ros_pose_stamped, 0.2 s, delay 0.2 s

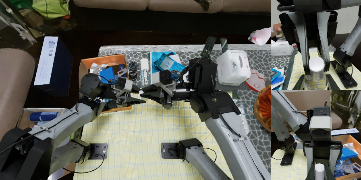R 199 -34 282, 6 98 -21, 100 -7 -4, 15. L 197 -37 238, -19 -98 2, -98 19 0, 34. Camera 51 -5 698, 36 -1 -93, -1 -100 0
right_pose: {position: {x: 0.1991, y: -0.0339, z: 0.2816}, orientation: {x: -0.579, y: -0.519, z: -0.449, w: 0.441}}
right_gripper: {position: 0.0152}
left_pose: {position: {x: 0.1973, y: -0.0365, z: 0.2376}, orientation: {x: 0.446, y: -0.539, z: 0.455, w: 0.552}}
left_gripper: {position: 0.0336}

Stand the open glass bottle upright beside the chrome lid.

right_pose: {position: {x: 0.1892, y: -0.0333, z: 0.3132}, orientation: {x: -0.532, y: -0.539, z: -0.475, w: 0.448}}
right_gripper: {position: 0.0000}
left_pose: {position: {x: 0.1971, y: -0.0309, z: 0.2108}, orientation: {x: 0.485, y: -0.514, z: 0.422, w: 0.568}}
left_gripper: {position: 0.0000}
